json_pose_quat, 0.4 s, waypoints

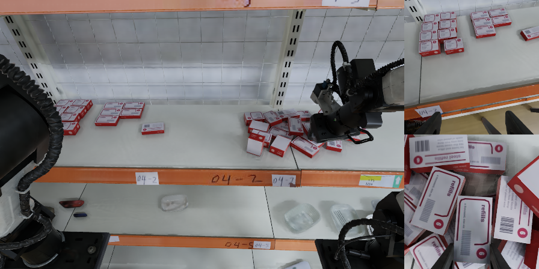R 315 -285 29, 51 10 -85, 19 -98 0, 36. L 164 415 137, 74 -14 -65, -17 -99 1, 68. Camera -178 -6 473, 74 5 -67, 4 -100 -3
{"right": {"position": [0.315, -0.285, 0.029], "rotation": [0.027, -0.958, -0.093, -0.270], "gripper": 0.036}, "left": {"position": [0.164, 0.415, 0.137], "rotation": [0.040, 0.906, -0.076, 0.414], "gripper": 0.068}}

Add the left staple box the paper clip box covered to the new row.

{"right": {"position": [0.304, -0.284, 0.052], "rotation": [0.016, -0.963, -0.091, -0.251], "gripper": 0.022}, "left": {"gripper": 0.069}}
